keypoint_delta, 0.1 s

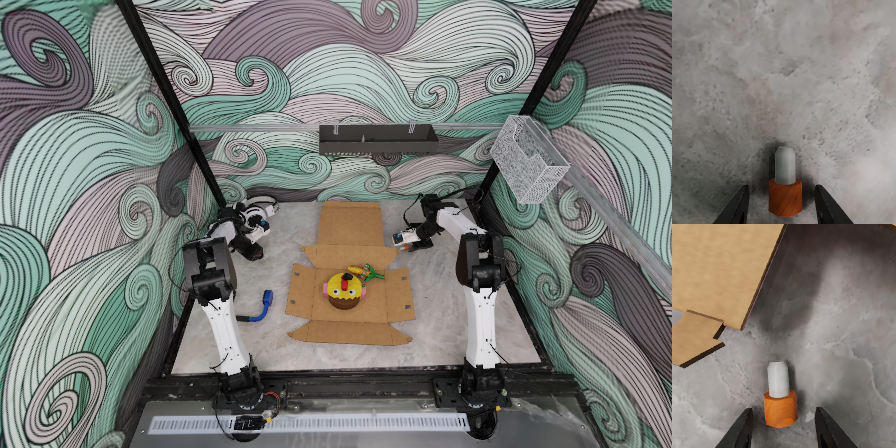R 280 871 628, -31 94 13, -23 -20 95, 40. L -314 875 598, 24 93 26, 77 -2 -64, 42. Camera 890, -1 76 65, 100 1 0

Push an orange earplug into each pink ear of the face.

R499502498500501493498500501 L500501499496501502504502496
